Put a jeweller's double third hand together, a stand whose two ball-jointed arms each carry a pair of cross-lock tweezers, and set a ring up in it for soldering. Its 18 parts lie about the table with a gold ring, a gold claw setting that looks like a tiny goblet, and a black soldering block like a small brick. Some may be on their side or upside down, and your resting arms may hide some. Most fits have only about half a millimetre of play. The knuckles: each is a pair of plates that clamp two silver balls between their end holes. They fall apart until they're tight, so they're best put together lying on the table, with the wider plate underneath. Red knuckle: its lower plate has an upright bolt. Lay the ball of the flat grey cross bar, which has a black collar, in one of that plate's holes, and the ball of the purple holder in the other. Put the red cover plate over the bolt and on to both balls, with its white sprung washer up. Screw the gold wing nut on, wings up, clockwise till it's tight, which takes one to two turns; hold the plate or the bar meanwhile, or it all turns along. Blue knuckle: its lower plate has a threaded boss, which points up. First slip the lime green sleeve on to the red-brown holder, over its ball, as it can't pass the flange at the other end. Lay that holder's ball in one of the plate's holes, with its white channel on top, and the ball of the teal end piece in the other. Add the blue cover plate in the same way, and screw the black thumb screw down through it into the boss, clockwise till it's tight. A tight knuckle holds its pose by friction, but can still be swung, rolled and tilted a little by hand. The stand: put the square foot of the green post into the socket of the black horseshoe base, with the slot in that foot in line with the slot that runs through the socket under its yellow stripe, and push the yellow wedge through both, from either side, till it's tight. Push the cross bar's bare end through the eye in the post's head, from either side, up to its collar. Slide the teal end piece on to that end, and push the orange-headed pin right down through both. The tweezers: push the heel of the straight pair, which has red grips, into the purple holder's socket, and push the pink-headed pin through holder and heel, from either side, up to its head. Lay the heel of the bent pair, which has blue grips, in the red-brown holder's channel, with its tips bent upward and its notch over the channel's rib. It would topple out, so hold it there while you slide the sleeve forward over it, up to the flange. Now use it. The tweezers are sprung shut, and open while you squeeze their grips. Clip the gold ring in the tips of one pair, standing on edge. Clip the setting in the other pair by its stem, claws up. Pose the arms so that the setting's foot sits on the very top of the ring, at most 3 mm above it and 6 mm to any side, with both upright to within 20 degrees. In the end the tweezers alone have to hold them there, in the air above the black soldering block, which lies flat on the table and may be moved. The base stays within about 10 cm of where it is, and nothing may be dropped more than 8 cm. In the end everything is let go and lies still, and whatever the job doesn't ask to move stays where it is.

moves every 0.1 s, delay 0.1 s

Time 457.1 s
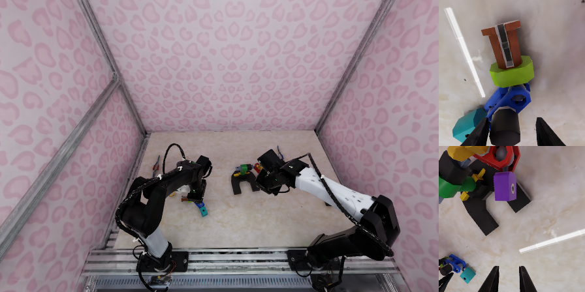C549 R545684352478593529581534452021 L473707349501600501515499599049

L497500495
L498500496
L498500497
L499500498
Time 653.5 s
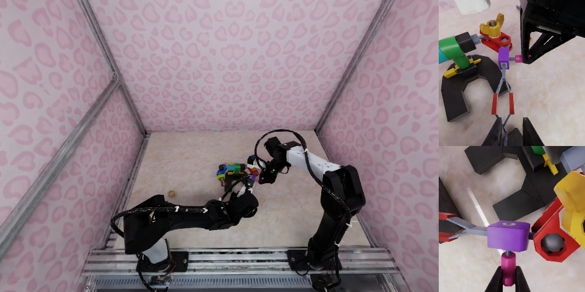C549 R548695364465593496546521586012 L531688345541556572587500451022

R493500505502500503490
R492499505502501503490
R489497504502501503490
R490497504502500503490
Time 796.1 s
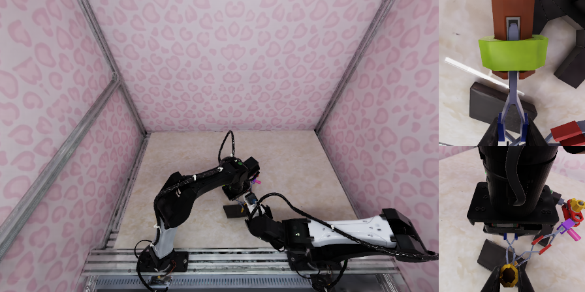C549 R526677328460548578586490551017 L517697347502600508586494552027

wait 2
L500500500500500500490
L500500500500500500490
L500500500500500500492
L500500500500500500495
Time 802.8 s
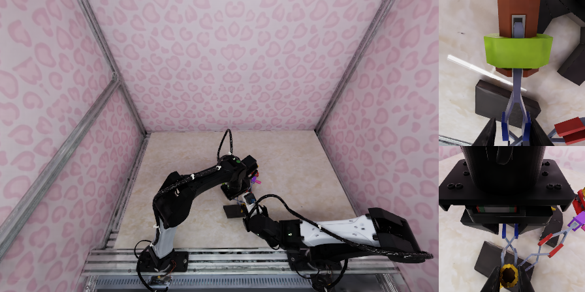C549 R524686331458546578587496549018 L515696347503600504586496550032

L502501502501500499493
hold
hold
hold
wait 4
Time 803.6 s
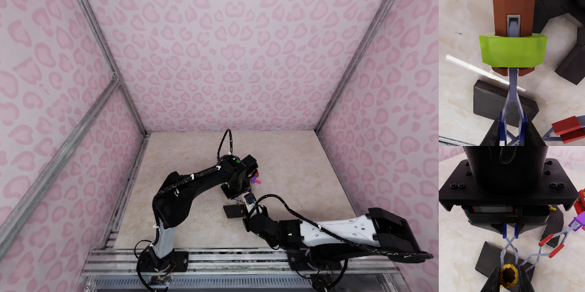C549 R524686331457546578587496550018 L516696347504600504586495550024

hold
L500501500500500500514
L500501500500500500514
L500501500500500500508
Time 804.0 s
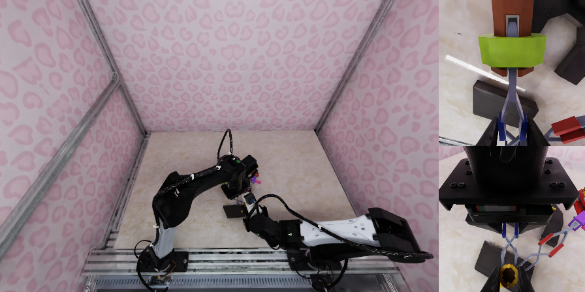C549 R524686331458546578587496550018 L516696347504600505586494550033

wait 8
R500501500
hold
hold
R500501500500500500514
hold
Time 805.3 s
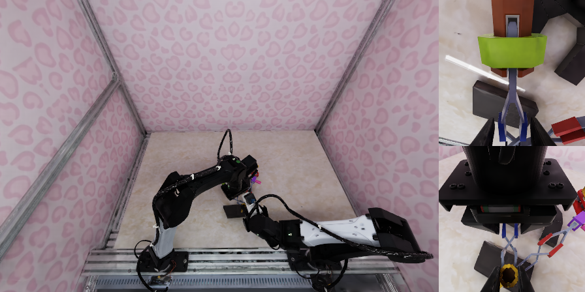C549 R524686332458546578587496549018 L516696347504600505586494550037

hold
R499501500500500500489
R499501500500500500489
R499501499500499500493
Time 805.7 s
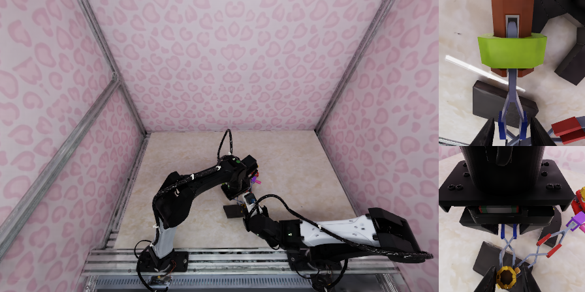C549 R525686332458546579587495549023 L516696347504600505586494550037

hold
hold
R500502500
R500502500500500500509
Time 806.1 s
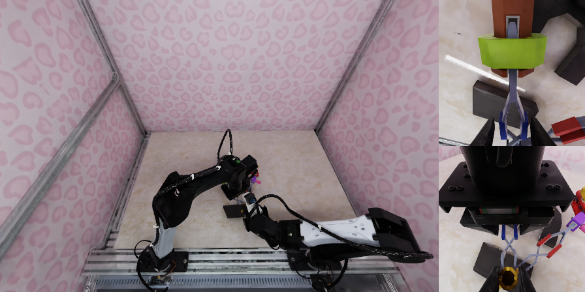C549 R525686332458545579587496549019 L516696347504600505586494550037

R500502499500500500509
R499501499500500500506
hold
hold
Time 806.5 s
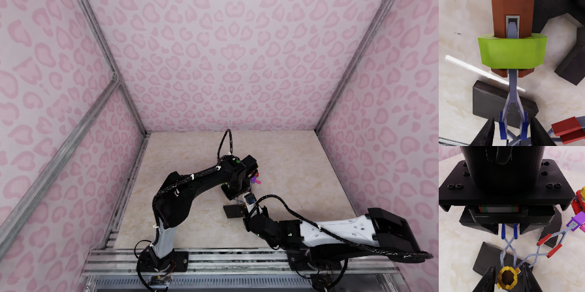C549 R525686332458546579587495549028 L516696347504600505586494550037

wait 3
R501498497 L500496499
R502496494500500500500 L500493499
R506493488 L500485497
R509490484 L501478496
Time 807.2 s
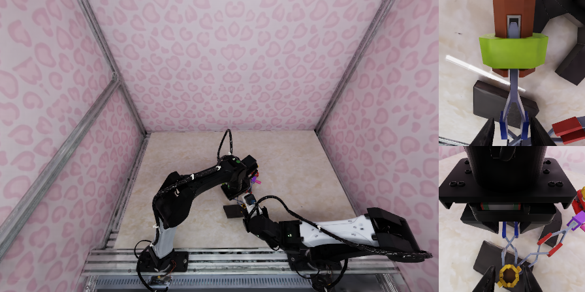C549 R525686331458546579587495549028 L515696347503600504586495550037

R509489488 L502477498
R510490490 L502477499
R510491492 L500480498
R508490491 L500482497
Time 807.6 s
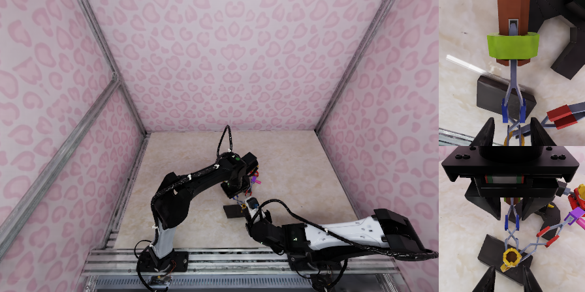C549 R527685326458546578586494550028 L515691347504600505586494550037

R506488492 L500483498
R506488493 L501483498
R505488493 L501483498
R506488494 L501484498
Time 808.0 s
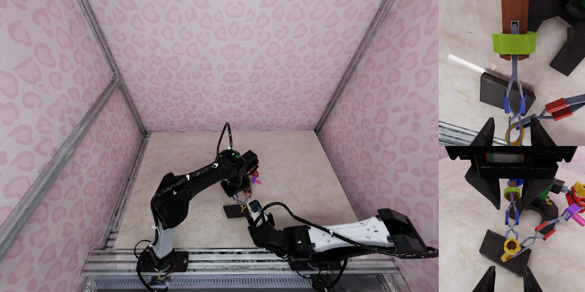C549 R528684324458546578586494550028 L515688347503600504586495550037

R505488495 L501485498
R504489497 L502488498
R502490499 L502491498
R502491500 L502493498
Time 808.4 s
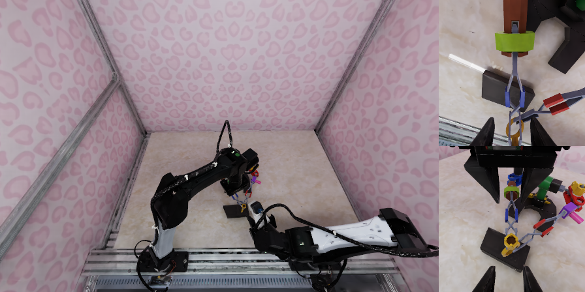C549 R529683322458546578586494550028 L515685346503600504586495550037

R501491500 L503493499
R500491500 L503493499
R500491500 L503493499
R499492500 L503494499
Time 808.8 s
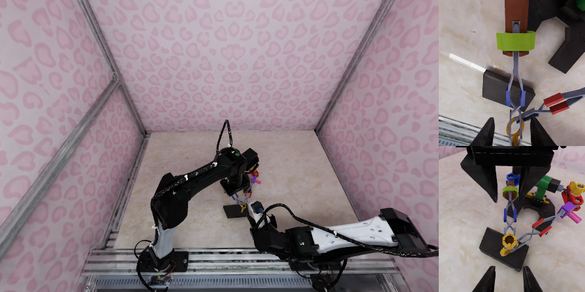C549 R530682322459546578587494549028 L515685346503600504586495551037

R500495500 L502496499
L501498500
hold
hold
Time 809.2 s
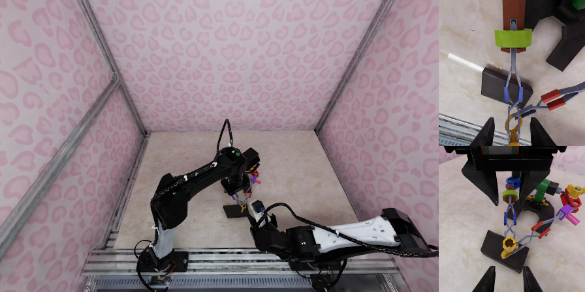C549 R530680322459546579587495549028 L515684346504600505586494551037

hold
hold
R494478495498499501523 L501484507501506496500
R489456490497499501523 L503468513503511491500
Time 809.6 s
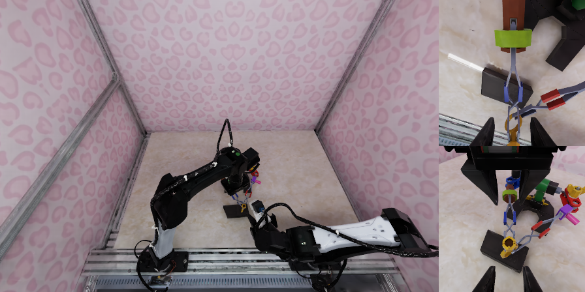C549 R530680322459546579587495549033 L516683346504600505586494550037

R487445490496498499512 L502468515502515490500
R493454493496498494500 L497477513500517491500
R501472497497499487500 L493488510498519494500
R504492497497498485500 L496497505497516496500
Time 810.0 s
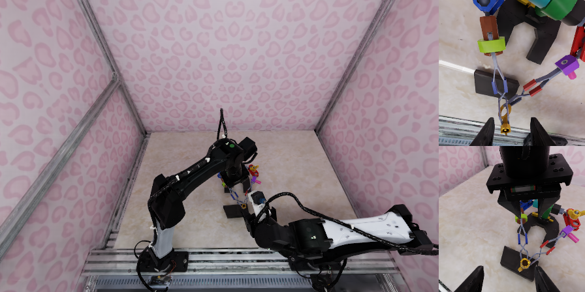C549 R524658320454544577587502550050 L517673351514599508590484540037

R502491500495495482500 L497498506497518495500
R500486503494492478500 L497499508498520494500
R497484503494492479500 L497500509498519494500
R497488506493489476500 L496501512498522493500
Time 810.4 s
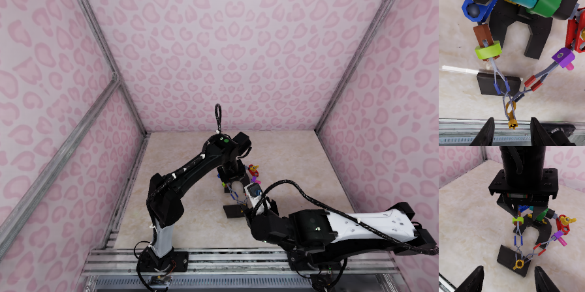C549 R523648321458551575586495551050 L515671353519598503594481527037

R498496508491486472500 L497502513499525492500
R496501514490483470500 L496505515499527490500
R495504514488480470500 L495510516499529489500
R493511515487477471500 L496513516500530489500
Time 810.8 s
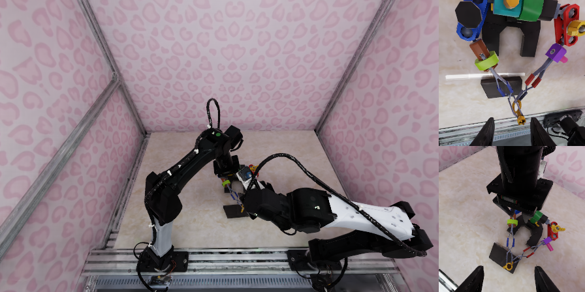C549 R521640327464563569580483558050 L512669357527596500596473508037

R491515517486475473500 L497514516500530488500
R490520521485472476500 L498514517502530487500
R489522524484470479500 L498513518503529485500
R489524526485469483500 L497513517504528485500
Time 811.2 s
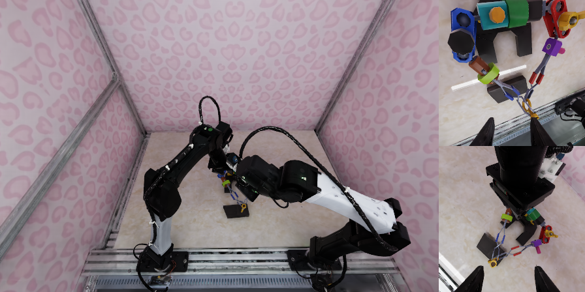C549 R519640337469577556565474571050 L508670361535593493592464485037

R488525527485469487500 L498512517505526484500
R489524518487472491500 L501512514505522486500
R489524520488473495500 L502513514505520486500
R491524522489474498500 L501514514505518487500
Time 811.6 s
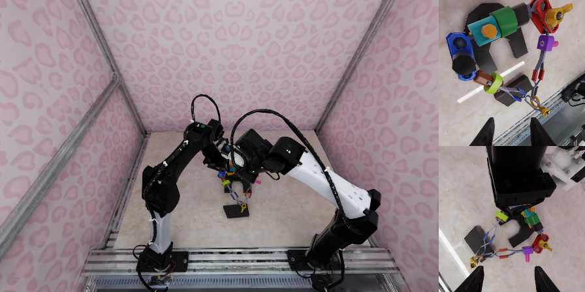C549 R519644350470586542547476585050 L505670365544589490582455465037

R491524527489474500500 L500516515505518487500
R493527531490476501500 L498518516505517487500
R493528530491476503500 L498518516505517486500
R494529529492476505500 L498518515506516486500
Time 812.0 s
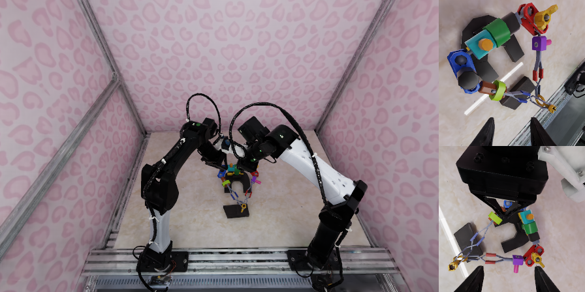C549 R520650361466589530532481593050 L504670369551585488572450451037

R492521518494480505500 L500516512504513488500
R492521519495482507500 L500516512505513488500
R494523521495483508500 L500516513506513487500
R496529527495482509500 L497517515507513486500
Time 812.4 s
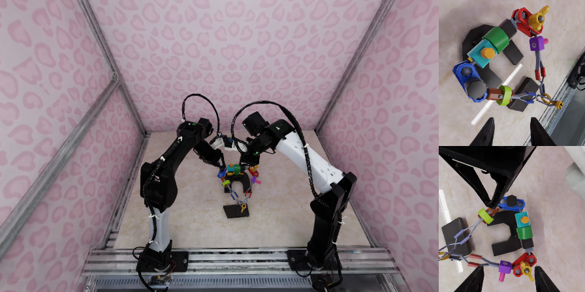C549 R522657370462590521520486597050 L502671371557581488561448440037

R496525522495486508500 L498517512505510488500
R496529519495487508500 L499517513505511488500
R496530516495487509500 L499516513506511487500
R497537518494486509500 L497517515508512485500
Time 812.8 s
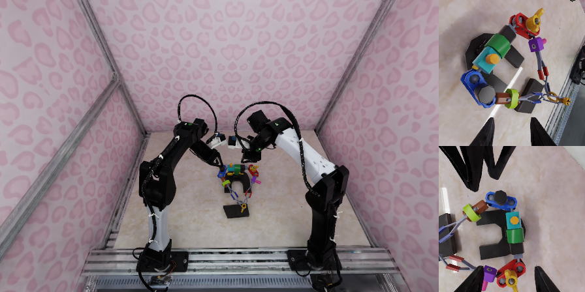C549 R524663378457589516512488599050 L500673374562577488551448432037

R498536513493489507500 L498515513506510487500
R499544507492491505500 L497515513507510487500
R497547500491491505500 L498515513508510487500
R497553499490492505500 L496516515510510485500
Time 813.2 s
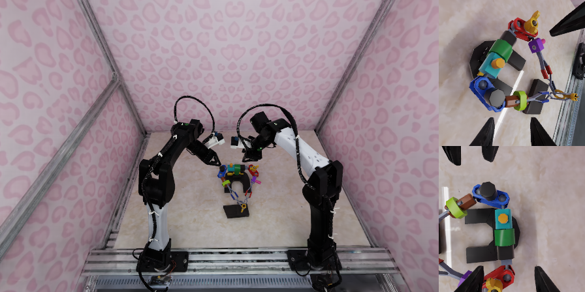C549 R527672384454588512507490599050 L498674377567573488541449424037

R496543499491493505500 L497515512507508487500
R497530499493495505500 L495517514510509485500
R495516497495495505500 L493518517513511483500
R494511494495496505500 L489521520517512481500
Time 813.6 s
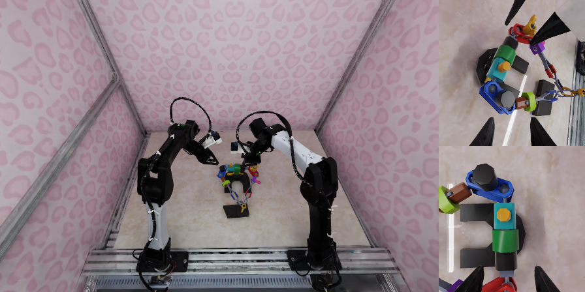C549 R527681385454588507503494600050 L495675380573568490531454417037

R495512493494496505500 L487522522519512480500
R496512493494496505500 L488523521521511479500
R496511493494497504500 L489521520522511479500
R498509495495498502500 L490522519524510479500
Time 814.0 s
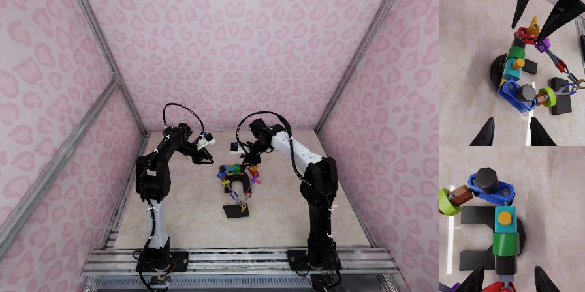C549 R526682385451587505501495600050 L490680386581558494518465408037

R498505496497499502500 L490524519525509479500
R499501497 L492530518525508479500
L494534518525507478500
R500497500 L503537513520506481500
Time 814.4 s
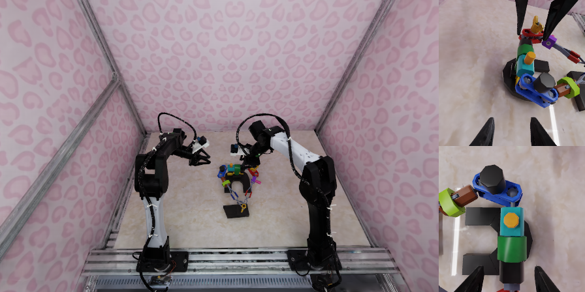C549 R525685383449586501500499600050 L486686391588547499507484402037

R501497501 L509535508515505483500
R501497501 L513530504511504486500
R501498501 L512524504508503488500
R501498501 L512521502505503489500
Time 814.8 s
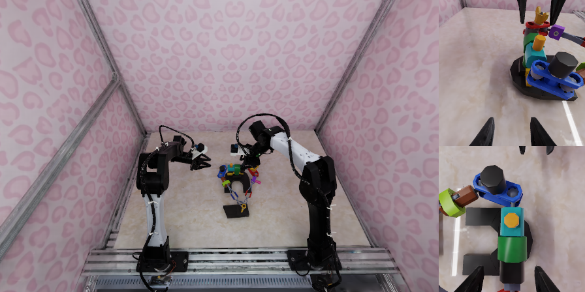C549 R525685383449586500500499600050 L487695393593537502504496400037

R500498500 L512519500502503491500
R500498500 L510519498500502492500
R500498500 L508519496498502493500
R500498500 L508520496498502493500
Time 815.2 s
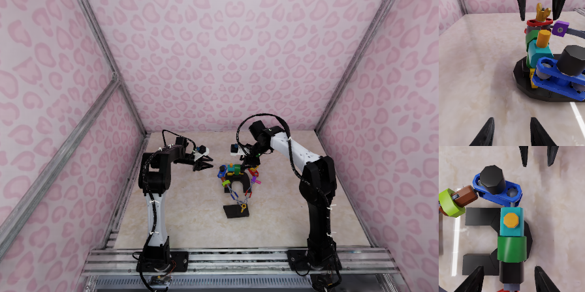C549 R525685384449586501500499600050 L490698395594534503502502400037

R501498500 L508520496497502493500
L508520495497501494500
L506518494496501494500
L504515494497501494500
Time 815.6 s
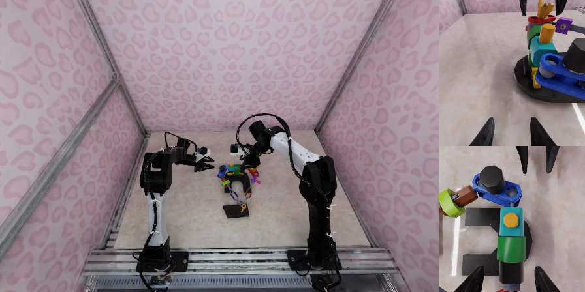C549 R525685384449586501500499600050 L492700395594534503502502400037

R501498500 L503512495497502494500
R500498500 L503513494497502494500
R500498500 L502512494497502495500
R500498500 L502512494497502494500
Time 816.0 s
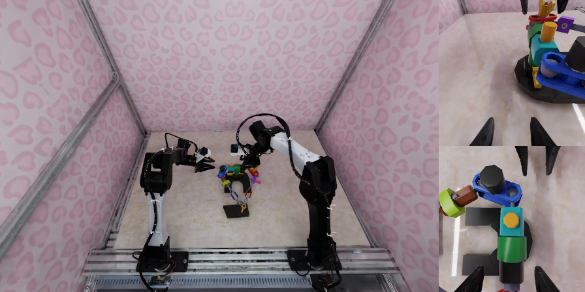C549 R525685383449586501500499600050 L492701395594533503502503400037

L502511494497502495500
L501506495498501497500
L501501498
L500498500
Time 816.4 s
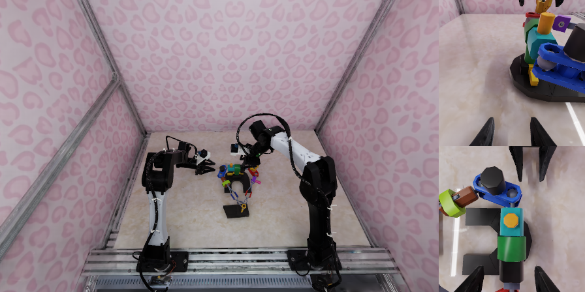C549 R525684383449586501500499600050 L492704393595530501501499400037

L500497501
hold
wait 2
R495508500
R491514500500499499500
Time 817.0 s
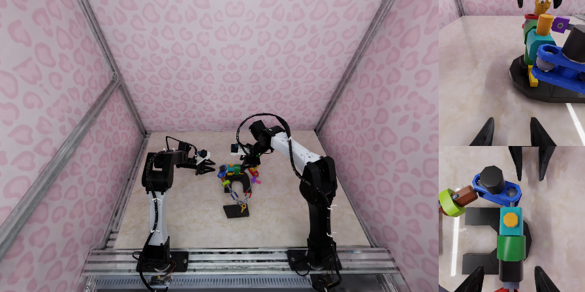C549 R526685384449586501500498600050 L492704393596529501501499400037

R490517501
R488517501
R488520501
R490522501
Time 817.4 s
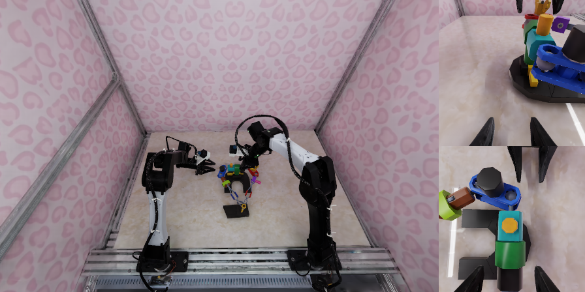C549 R524686384449586503499497600050 L492704393596529501501499400037

R491522501
R492524501497500499500
R492525500497500499500
R493524500496500498500
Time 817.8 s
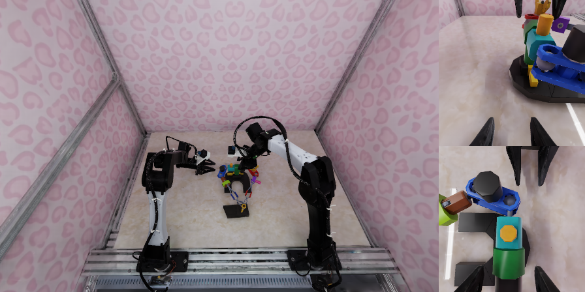C549 R522687384449586504500495600050 L492704393596529501501499400037

R494523500496500498500
R494522500496500498500
R494519500497500499500
R495518500497500499500
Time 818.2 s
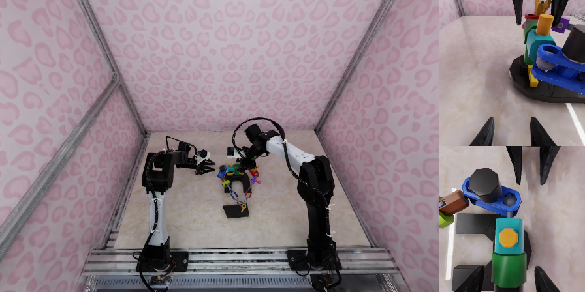C549 R521690384449586503500496600050 L492704393596529501501499400037

R496518499497499499500
R496518499497499498500
R496517498496499498500
R496517498496499498500
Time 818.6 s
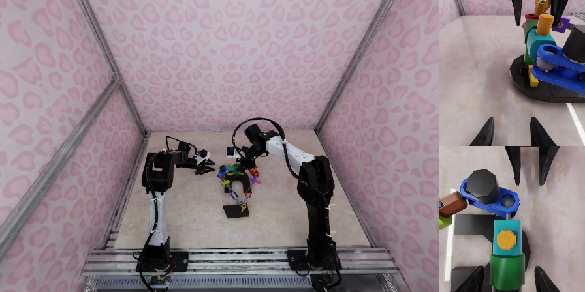C549 R521690384449586504500496600050 L492704393596529501501499400037

R497515499497500499500
R498507500
hold
hold
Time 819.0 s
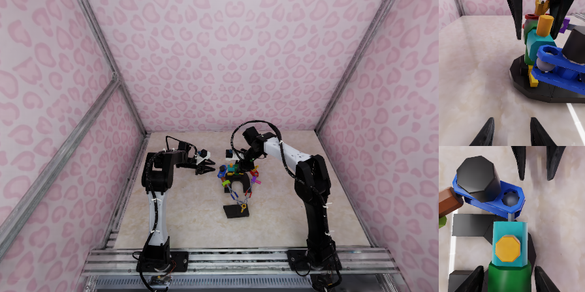C549 R520694384450587501499499600050 L492704393596529501501499400037

hold
R500499500500500500460
R500499500500500500460
R500499499500500500466
